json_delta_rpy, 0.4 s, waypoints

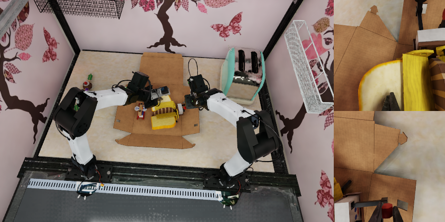R 352 -146 93, 50 12 -86, 24 -97 1, 14. L 364 14 80, 34 -65 -68, -94 -23 -25, 0. Camera -184 -35 915, 50 1 -87, 6 -100 2

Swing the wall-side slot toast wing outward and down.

{"right": {"position": {"x": -2.7, "y": 8.0, "z": -0.6}, "rotation": {"roll": 0.2, "pitch": -0.1, "yaw": 0.4}, "grip": 0.12}, "left": {"position": {"x": 0.1, "y": 0.7, "z": -0.3}, "rotation": {"roll": 0.5, "pitch": -0.2, "yaw": 0.5}}}
